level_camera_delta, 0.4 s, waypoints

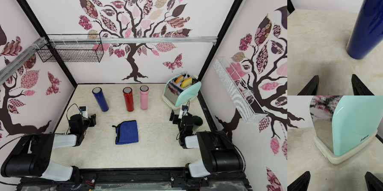R 247 705 437, 7 28 96, 100 4 -9, 91. L -378 739 427, -3 48 88, 100 -4 6, 52. Camera 798, 0 77 64, 100 0 0

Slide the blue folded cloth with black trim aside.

L600491489462536511499
